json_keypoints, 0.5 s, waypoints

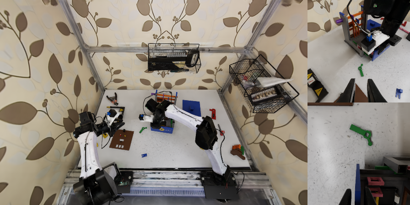R 299 79 106, 4 24 -97, 99 -16 1, 17. L 247 265 242, 57 -70 -43, -78 -63 0, 20. Camera -127 70 889, 63 1 -78, 1 -100 -1
{"right": {"points": [293.5, 50.8, 222.5, 280.6, 82.1, 105.9, 317.1, 76.3, 106.2]}, "left": {"points": [179.1, 349.7, 293.9, 231.5, 253.0, 242.2, 262.3, 277.7, 242.2]}}

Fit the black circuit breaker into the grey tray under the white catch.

{"right": {"points": [293.4, 49.6, 227.2, 280.9, 81.7, 110.8, 317.1, 76.0, 111.1]}, "left": {"points": [179.2, 349.8, 294.0, 231.3, 252.8, 242.3, 262.7, 278.0, 242.3]}}
